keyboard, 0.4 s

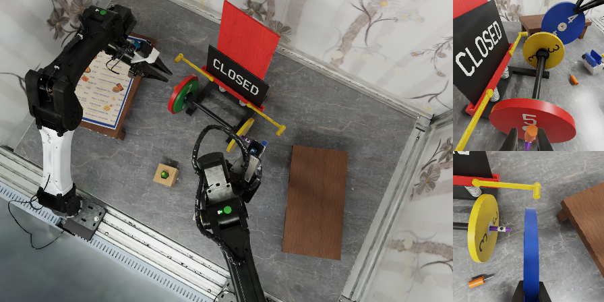R 51 842 109, 39 77 51, 83 -7 -55, 12. L -175 867 372, 84 34 -42, -44 -2 -90, 20. Camera 1022, -1 98 18, 100 1 0

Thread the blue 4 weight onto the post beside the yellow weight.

R> d10 f28 w15 k1 e1 x12
